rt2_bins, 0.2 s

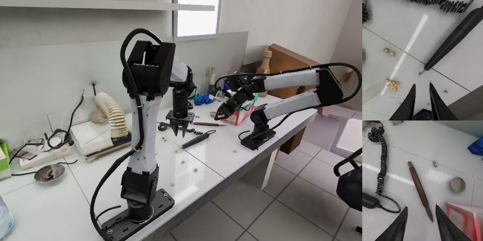R 196 -250 67, 60 18 -78, 36 -93 6, 49. L 176 15 78, 3 -5 -100, -82 -57 1, 24. Camera -350 476 519, 66 -58 -48, -65 -76 2

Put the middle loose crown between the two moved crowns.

0 128 128 128 128 128 128 120 151 122 128 126 128 155 188
